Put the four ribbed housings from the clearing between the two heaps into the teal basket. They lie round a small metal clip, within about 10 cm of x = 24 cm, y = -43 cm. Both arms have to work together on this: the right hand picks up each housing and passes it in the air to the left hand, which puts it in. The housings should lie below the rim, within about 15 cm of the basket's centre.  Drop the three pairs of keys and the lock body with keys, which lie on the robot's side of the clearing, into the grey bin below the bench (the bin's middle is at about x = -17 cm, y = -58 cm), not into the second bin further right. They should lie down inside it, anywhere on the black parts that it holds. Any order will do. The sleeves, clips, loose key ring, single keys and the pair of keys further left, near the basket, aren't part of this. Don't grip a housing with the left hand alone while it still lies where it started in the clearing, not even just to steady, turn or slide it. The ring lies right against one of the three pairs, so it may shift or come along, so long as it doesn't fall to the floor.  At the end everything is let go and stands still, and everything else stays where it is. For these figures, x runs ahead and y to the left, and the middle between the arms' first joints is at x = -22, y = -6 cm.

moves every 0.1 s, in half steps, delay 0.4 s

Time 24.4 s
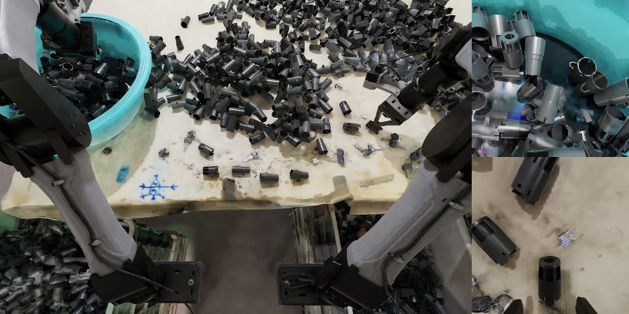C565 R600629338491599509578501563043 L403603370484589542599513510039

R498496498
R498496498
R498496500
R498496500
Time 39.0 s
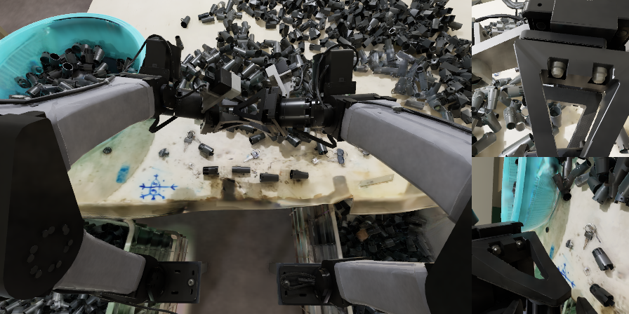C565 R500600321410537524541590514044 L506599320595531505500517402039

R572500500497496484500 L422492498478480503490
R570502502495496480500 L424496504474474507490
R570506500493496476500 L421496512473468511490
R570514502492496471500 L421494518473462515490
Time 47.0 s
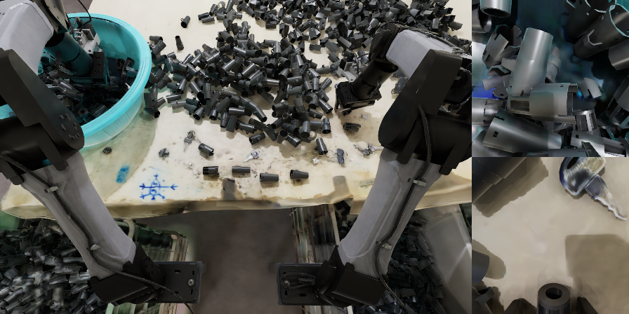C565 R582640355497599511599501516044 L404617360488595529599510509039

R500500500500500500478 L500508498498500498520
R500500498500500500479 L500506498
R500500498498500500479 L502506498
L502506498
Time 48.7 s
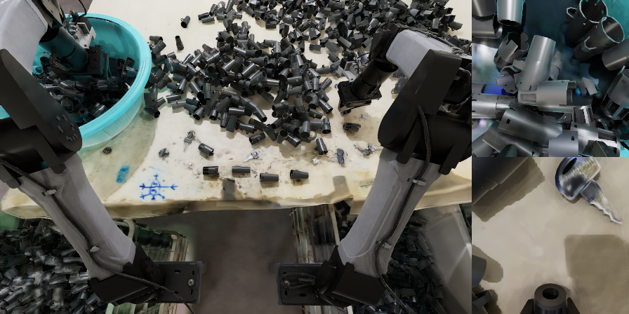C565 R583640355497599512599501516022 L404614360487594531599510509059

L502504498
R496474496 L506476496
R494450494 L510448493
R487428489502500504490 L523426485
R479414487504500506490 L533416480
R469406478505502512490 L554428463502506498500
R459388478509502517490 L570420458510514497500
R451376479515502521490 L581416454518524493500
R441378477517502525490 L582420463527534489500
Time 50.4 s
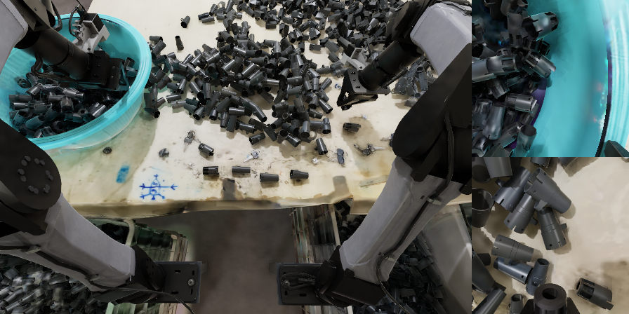C565 R570621344476596510596523513022 L427600341510592537599496483077

R410434463514504543490 L576454498547558481500
R408434467515502545490 L576456496547558481500
R406436471517502545490 L577456492547558479500
R403438474517502545490 L577456490547558479500
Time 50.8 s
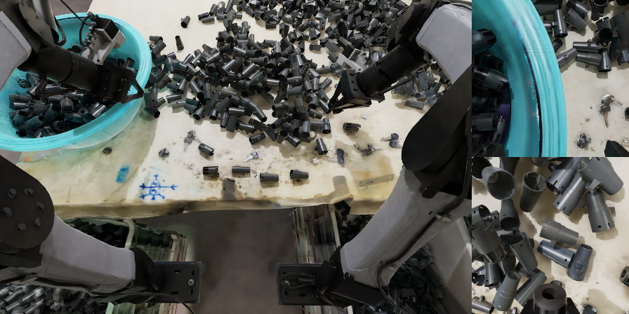C565 R559615336458590511591541510022 L439600337532584544590488457077

R401438480520502543490 L577458486547558479500
R401438482522502543490 L577460486547558479500
R403440484522504543490 L579458484547558477500
R405440485522504543490 L583458483547558477500
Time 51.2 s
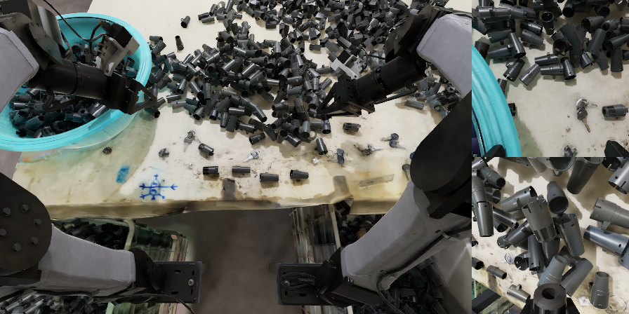C565 R549613330444582512583555508022 L447600335549575544577486438077

R404442489524504543490 L587464477546558475500
R404442491524504543490 L590472473542558472500
R404442493522502541490 L590476471538556472500
R406440495522502539490 L590482467534556470500
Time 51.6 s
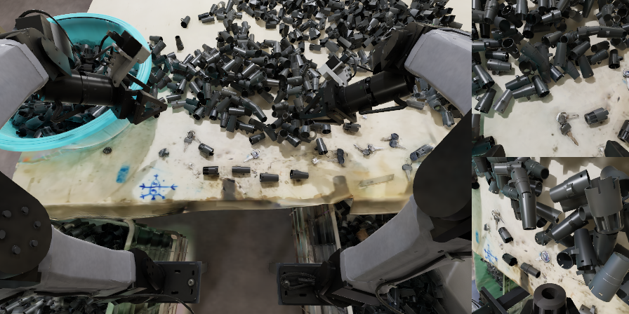C565 R537610326431571514572569507022 L456599332566563541559490420077

R408442497522502539490 L594488461528554470500
R408442495522504537490 L597490457526554469500
R414442499522502535490 L594488459524548471500
R424442504522502531490 L584486463520540473500
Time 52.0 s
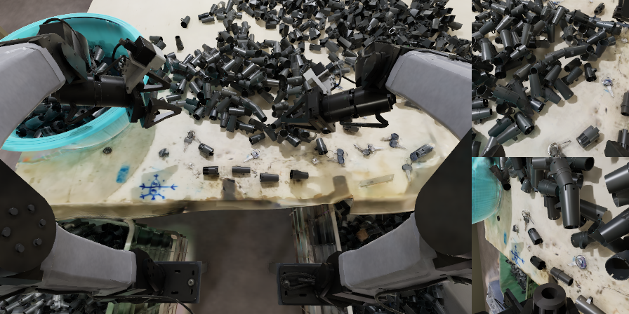C565 R523608322420558517559580506022 L469597329581550530532504405077

R435442508522502527490 L570482470515532475500
R454446505523500521490 L547484477509520478500
R460446504521498517490 L539486480503514480500
R464446502521496515490 L535486482501510482500
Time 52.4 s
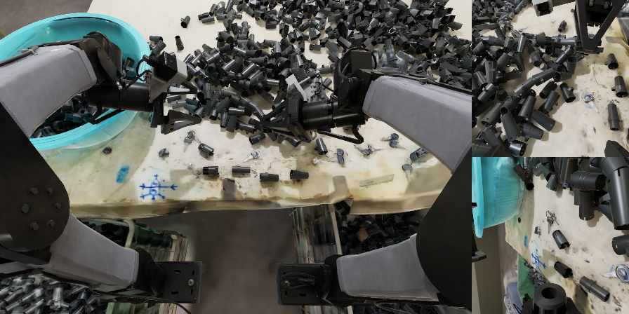C565 R511607320415548520550586505022 L482598325590541514510513401077

R462450498521496515490 L537486484501508484500
R464454492519494513490 L535484488503508484500
R466454492519494513490 L531480492505506486500
R468452494519494511490 L528474496507504486500
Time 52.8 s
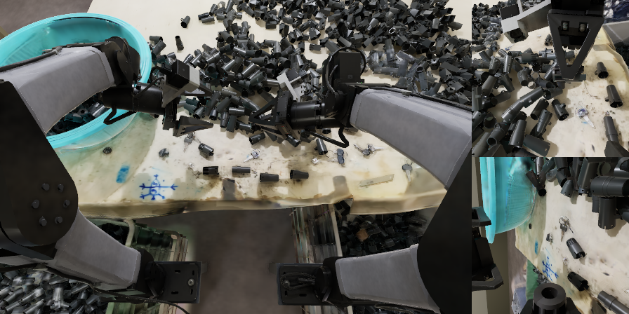C565 R507606322413545522547588505022 L487599322592537509504514401077

R470454492519494511490 L528474494505504486500
R471454490519496511490 L528472494507504486500
R476456491520496509490 L522466495509504486500
R482458491522496509490 L516464497509504486500
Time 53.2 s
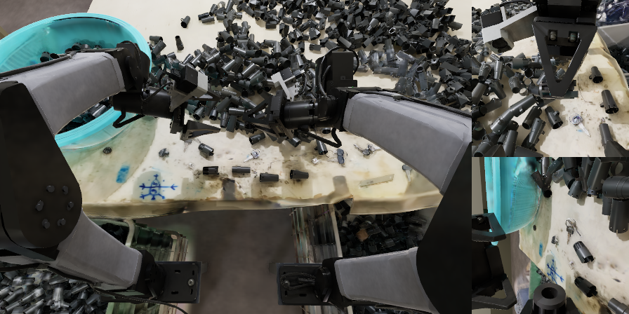C565 R504606322413543522545589505022 L491601321593537506501514401077

R486458495522494507490 L512462497507504486500
R488460493522494507490 L512464497507502486500
R488458493520494507490 L512464497507502488500
R488460493520494507490 L512464497507502488500
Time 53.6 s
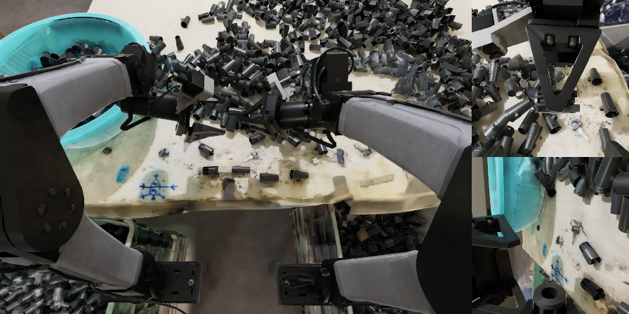C565 R502605322412542523544590504022 L493601321593536506501514401077

R488462493518494507490 L510468495505504490500
R490474493514496505490 L506480496502502492500
R494486496506496504490 L504490498
R496496498 L502494498
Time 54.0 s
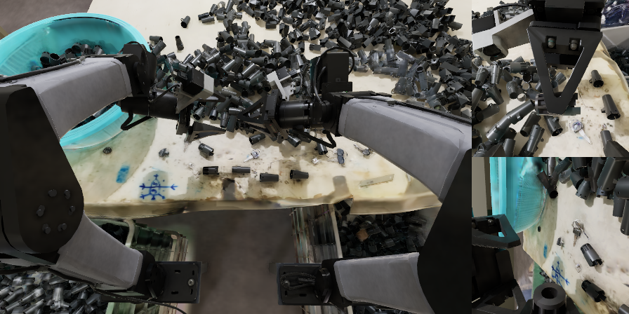C565 R502604322412541524543590507022 L493599321594534506501516401077

hold
hold
hold
hold
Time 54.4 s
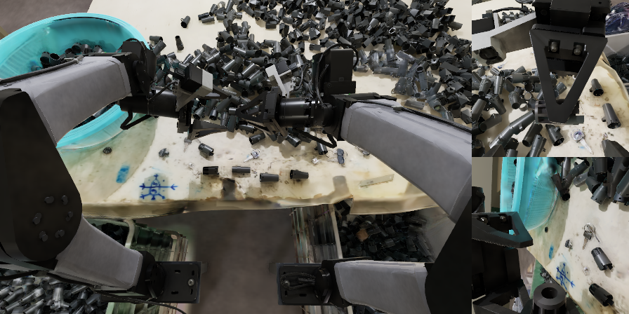C565 R500600321410537524541590514022 L494597320595530505500517401077

hold
L518506499
L532510500
L540514500
L526512507
L517514513
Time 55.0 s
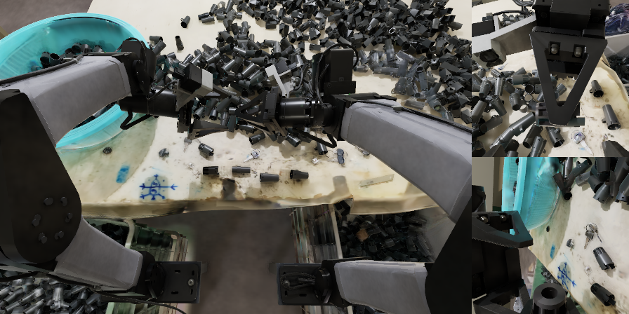C565 R500600321410537524540590514022 L495596320595530505500517401077

L515514515504496504500
L517516511504496504500
L517516511504496504500
L513516513504494506500
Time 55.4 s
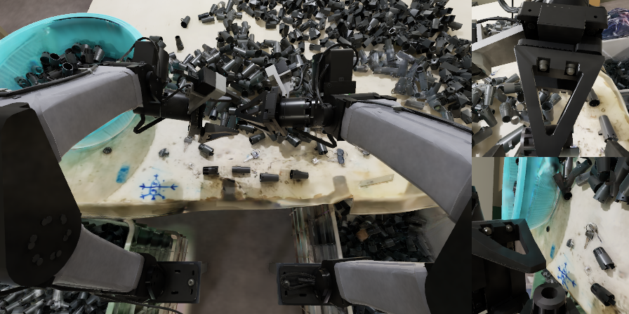C565 R500600321410537524540590514022 L501597318596529503499515401077

L513516515506494506500
L513516515506494506500
L507516514506494506500
L501514514506494508500
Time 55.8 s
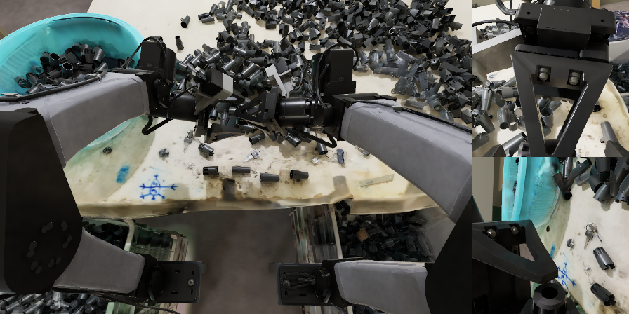C565 R500600321410537524540590514022 L504598318596528502498514401077

L495514516506494508500
L495514514506494508492
L495514514506494508492
L495514514506494508494
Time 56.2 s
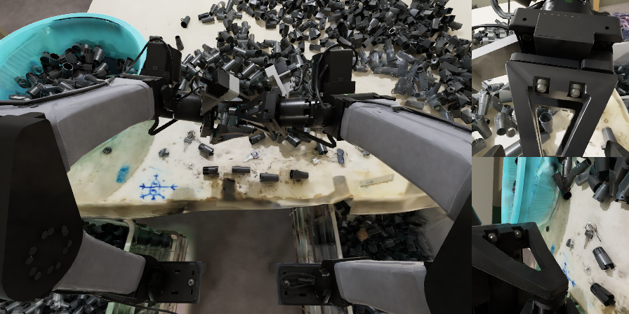C565 R500600321410537524540590514022 L506598318596527502498514401077

L495512510506496506500
L498510506504496504500
L498508504
L498504502500500502460
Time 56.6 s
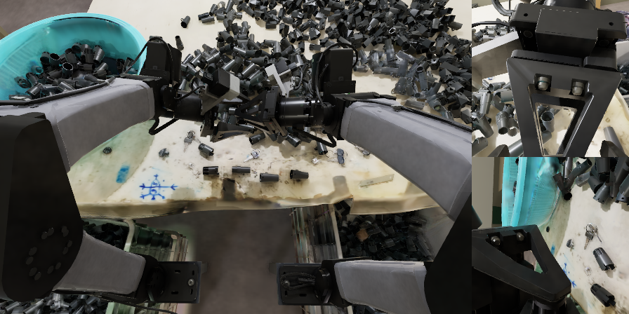C565 R500600321410537524540590514022 L506599319596529504499515401070

L500498502500500500460
L500496500500500500460
L500496500500502498461
L500496500500502498461
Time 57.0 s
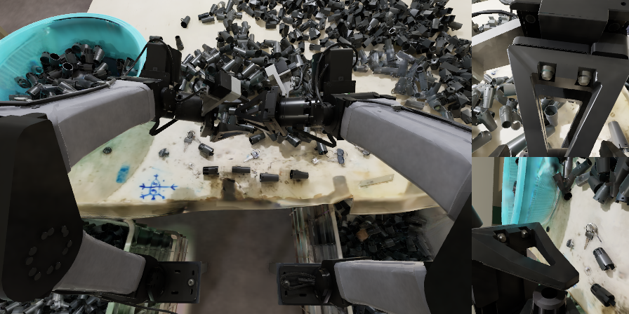C565 R500600321410537524540590513022 L506600320595531506501516401045

L500496500500500498461
hold
hold
hold
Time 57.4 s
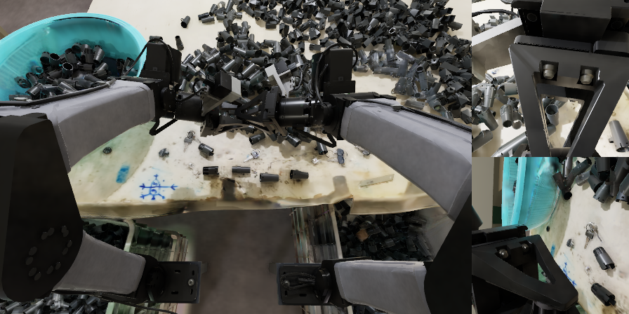C565 R500600321410537524540591513022 L506600320595531506501516401039

hold
hold
hold
R502502500500502498523
R502502500500502498523
R502500500502502500519
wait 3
R528498496 L474492499
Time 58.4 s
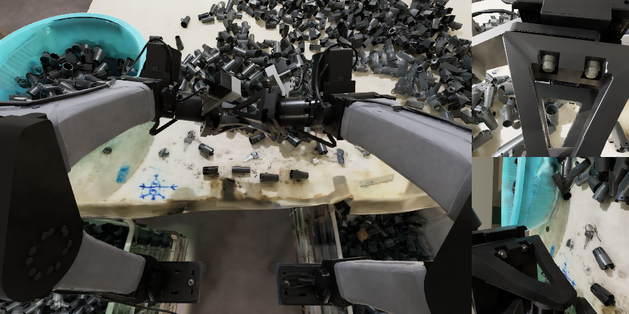C565 R500600321410537524541590513043 L506600320595531506501516401039

R555494491 L446484499
R579494488494508496500 L424480502496496504490
R593494491486518491500 L414480503492490506490
R594500495477528485500 L410490503481482509490
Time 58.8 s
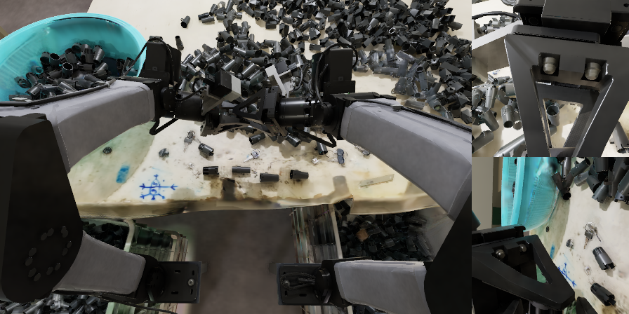C565 R501600321410537524540591513044 L505599320595531506501517402039

R582494497477532483500 L418502493471480510490
R576492500475534483500 L420504497467474514490
R574496502473538482500 L416504503467468518490
R572500506469540482500 L415506507465462522490
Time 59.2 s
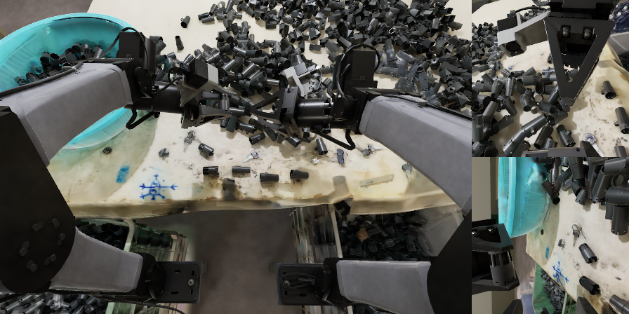C565 R513601322414541530544590503044 L492594323594532514508520402039

R570502508467542484500 L415504509463458524490
R570502510467544484500 L417504513462456526490
R570502510467546482500 L419506515460456526490
R568502510465548482500 L419512515458454526490
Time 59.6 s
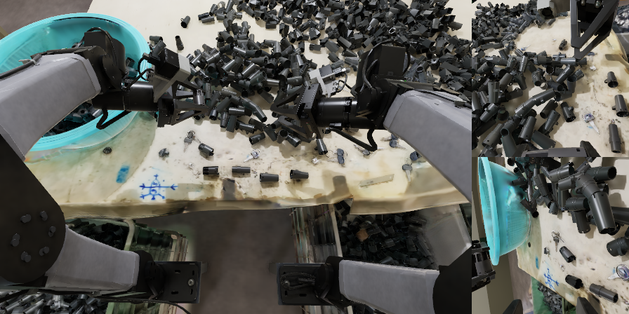C565 R525602323425554539551584482044 L478593326588539526524508403039

R568502510465548482500 L419514513458452526490
R570504510465548482500 L419514513458452526490
R570510508465550482500 L419512513460450526490
R570520508463550482500 L417512515460450526490
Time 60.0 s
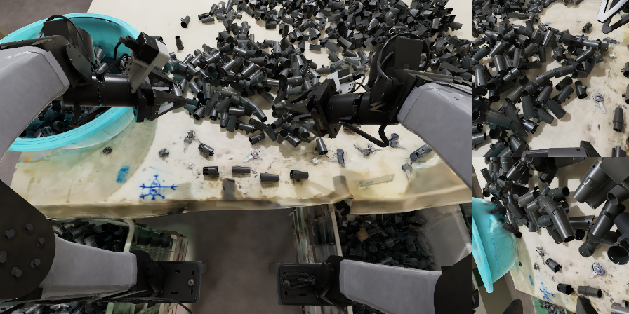C565 R532604326437565543553576462044 L468592329579549536541501409039

R570528506461550484500 L417516513461448524490
R570532506459550484500 L415518513461448524490
R568530504459550484500 L413524513461448524490
R568528504459550482500 L411528513458448526490
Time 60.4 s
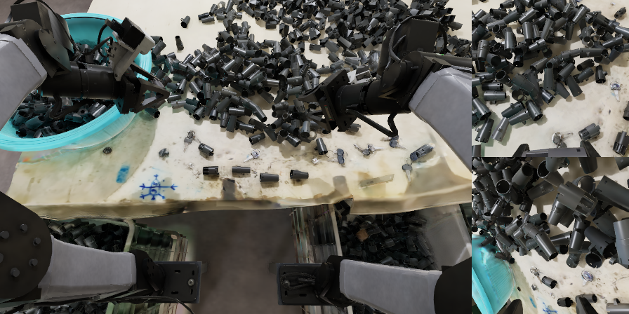C565 R540603329453575547549566443044 L458591333565561545560494420039

R568530502459550482500 L409536515457448524490
R566532500459550482500 L407544515455446523490
R566534496459550482500 L403546513455446523490
R566536494459550480500 L401544512456446526490
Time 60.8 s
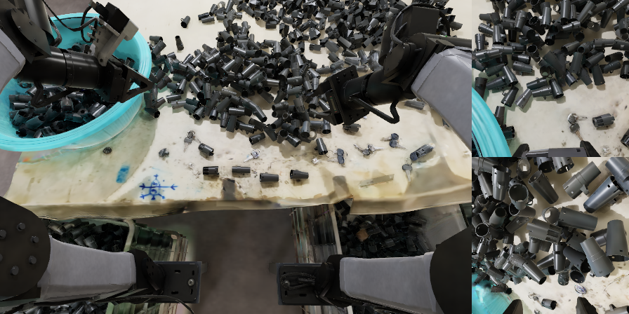C565 R549606332469585543539552424044 L448589336548572551577493437039

R567536492459550480500 L399542510456446526490
R569538492457550480500 L397544510456446526490
R569540490457550480500 L393546508456446526490
R571544486457548480500 L391550506456446526490
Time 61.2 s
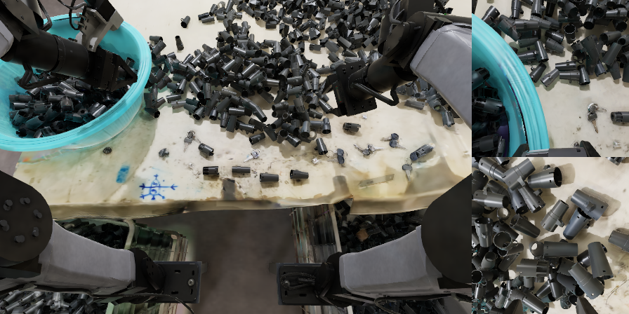C565 R557609336485592535523538410044 L437590341531582548590492457039

R571550480455548479500 L390552504456448526490
R571552476457546482500 L396554500459454524490
R566550472461542484500 L404554495461460522490
R562546465463536484500 L419550487465466518490
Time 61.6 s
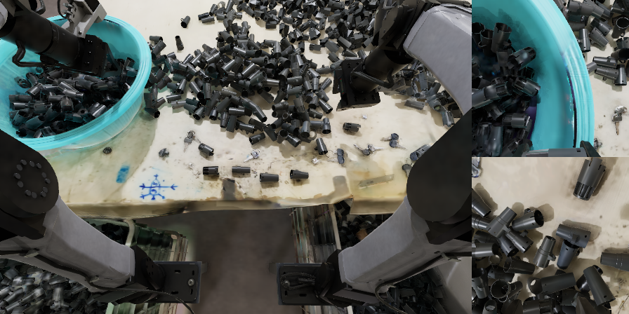C565 R565613340499597523505523403044 L425592347513590543598496480039

R548530463471526488500 L439544479469476514490
R542528462474518491500 L449540477473482513490
R536526462478514493500 L453540479475486511490
R536528464480512493500 L451540485477488511490
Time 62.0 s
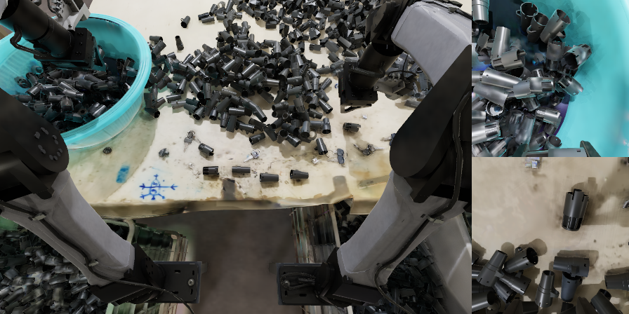C565 R573621342509599509487510401044 L412596352498594534600502500039

R534530466480510495500 L453542485479490511490
R532530468482508495500 L457544484479492509490
R532530470482508495500 L459540484479492509490
R532532472482508495500 L459538486479492509490
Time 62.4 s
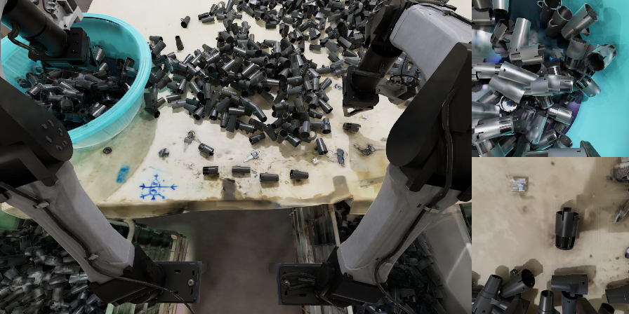C565 R576623341511599505482507402044 L409597352496595531600503504039

R530532472484508495500 L459540486479492511490
R528526474484506495500 L465540480479492509490
R523520475486506493500 L469538478479494509490
R521520475486504495500 L473534478481494509490
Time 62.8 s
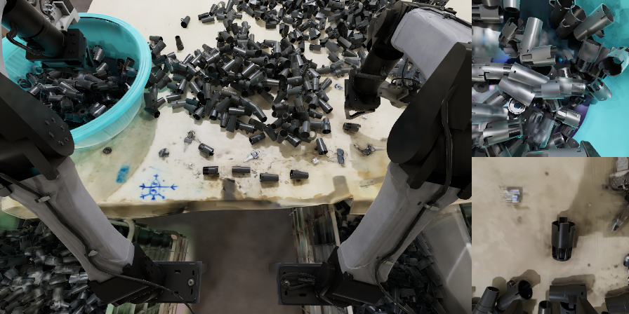C565 R578625340511599502481504402044 L406598353495595530600504506039

R521520477486504495500 L473534480481496509490
R521520477486504495500 L473534480481494509490
R519518477486504495500 L475534479482496507490
R517514479488504495500 L477530481484496507490
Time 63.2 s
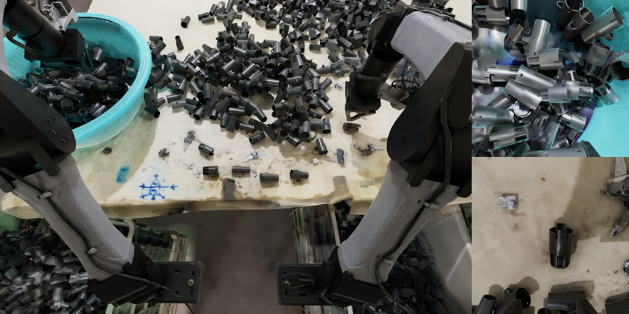C565 R578626340511599502480504402044 L405599353494595529600504507039

R511504483492502498500 L483520485488498505490
R505500486494502500500 L490506491494498506490
R499500488 L496498498
R497500490
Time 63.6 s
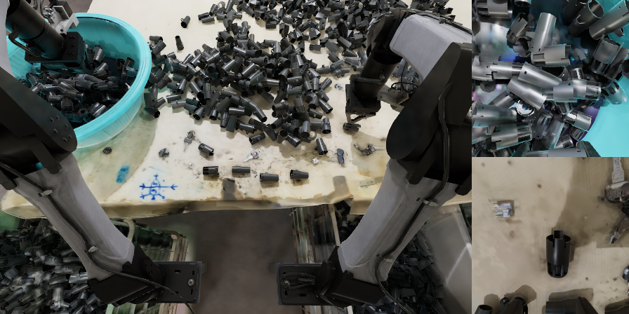C565 R581628339513599498479501402044 L403603352492597523599506508039

R496500494 L504496502
R498500498 L504496502
L504496502
L504496502
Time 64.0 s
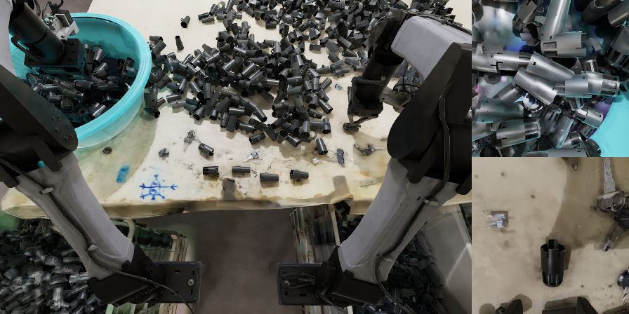C565 R581628337514599496478500402044 L401603351490597521599509509039

L504496502
L504496502
L502496502
hold
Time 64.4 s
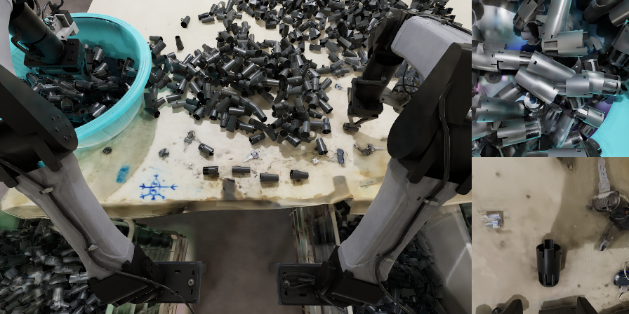C565 R581629337514599496478499402044 L401605350490598519599508509039

R504518500 L502516502
R508534498 L502530502
R512544499 L502542500
R510542501 L498520506508500500490
R508540504 L495502514514500505490
R506534508506496498500 L493490518516500505490
R506534506504496498500 L495486518516502505490
R508532506504496500500 L495490516514500505490
R510530507504496498500 L497496510512502505490
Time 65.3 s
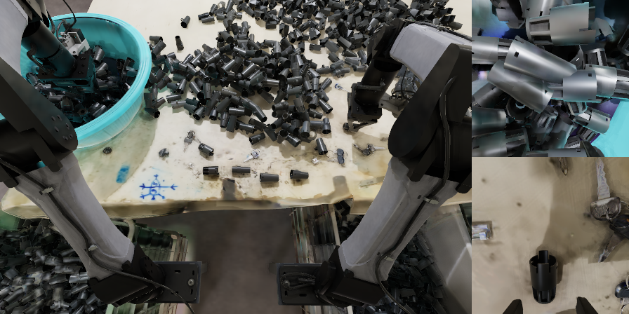C565 R582633336513599494477497403044 L402613348492599514599506509039

R510532505504494500500 L497496510512502505490
R508532502504494500500 L497494510512500505490
R506528504502494500500 L497488514512500505490
R504522504502494500500 L495482512512500505490
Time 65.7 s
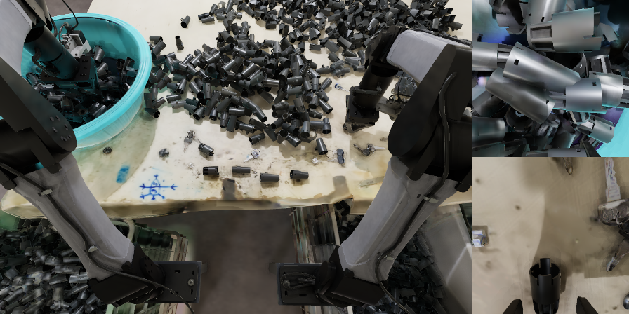C565 R583636336513599495476498403044 L402616349492598516599507509039

R502516506502494500500 L495480510512500505490
R502512506504494500500 L497480510510500503490
R500510506504494500500 L498480508510500503490
R500510506504494500500 L498478508510500503490
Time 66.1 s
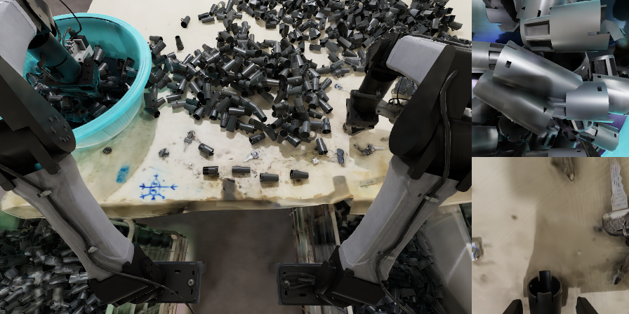C565 R584639335513599494476498403044 L402617349491598516599507509039

R500508504502494500500 L500480506510500503490
R500506504 L500486506506500502490
L500494504
R498502500500498500460 L500504504500500500521
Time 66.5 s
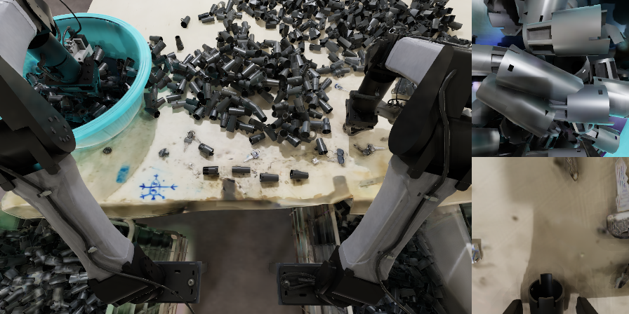C565 R584640336513599495477498403044 L401616350490598518599508509039

R498502498500500500460 L500504502500500498521
R498502498500500500478 L500504502500500498520
R498500498500500500479 L500504502
R498500498500500500479 L502504502
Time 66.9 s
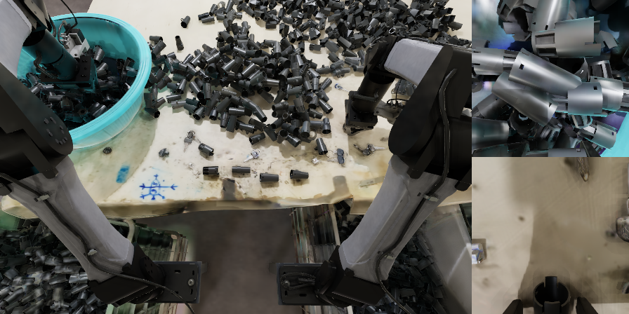C565 R584640336514599496479499402022 L401614350489597521599509509039

R498500498500500500479 L502504502
L502504502
L502504502
L502504502
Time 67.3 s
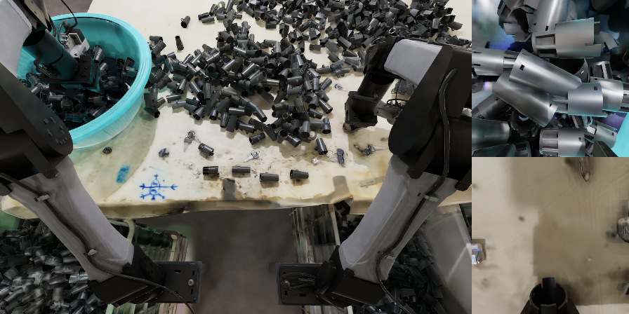C565 R584640336514599496479499402022 L401614350489597521599509509059

L502504502
L502504502
L500504502
L500504500
L500506500
L502508498
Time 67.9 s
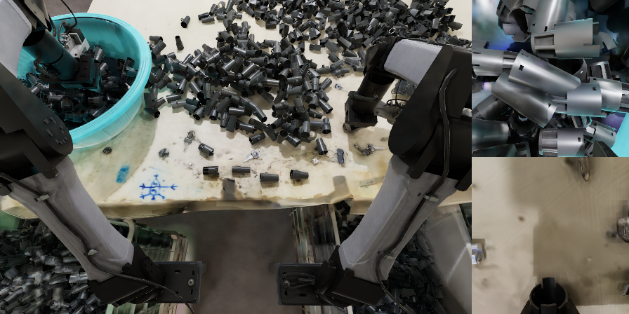C565 R584640336514599496479499402022 L401614350490597521599509509059

L500508498
L500506498
L500506498
L500506498
L500504498
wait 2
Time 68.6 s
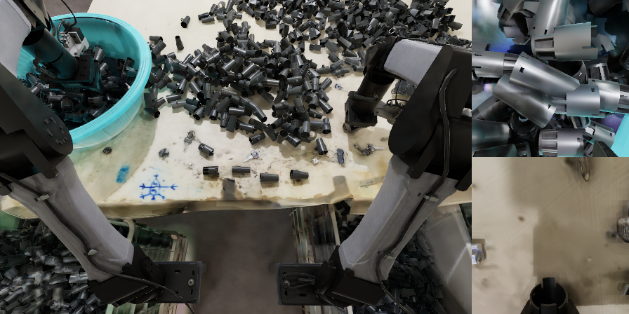C565 R584640336514599496479499402022 L401614350490597521599508509059

hold
R494472496 L506474496
R492444496 L510446495
R480418491506492504490 L527424485
R469394488512484507490 L542422472
R455376487521474511490 L569438456496508494500
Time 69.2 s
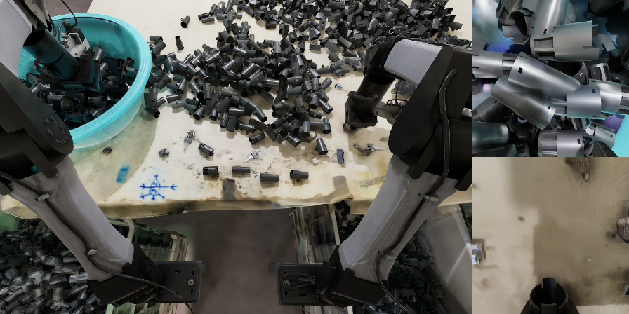C565 R584640336514599496479499402022 L401613351490597522599509509059

R443378483525466515490 L583432451502516492500
R433396478527458520490 L591426449515526489500
R427414482529454522490 L593426451523534485500
R423426488531452522490 L590442461527542484519
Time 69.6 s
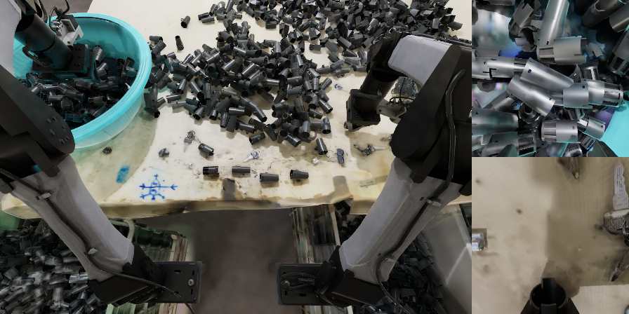C565 R582632335512599501483503401022 L404607351490597522599508508059

R424428500537450520490 L587454477533546484519
R423430508541450520490 L585464487537550482510
R421432510543448520490 L585466489539552482500
R421434512545448521490 L583462491541552482500
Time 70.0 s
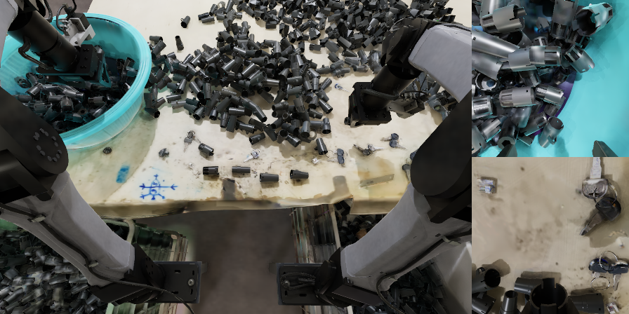C565 R574622329501599511500511401022 L417600342501597526600500496067

R421436514547448521490 L583462491543554482500
R421436514547448521490 L583462491543554482500
R421436516549448521490 L581464491543554480500
R421438516549448521490 L581466489543554480500
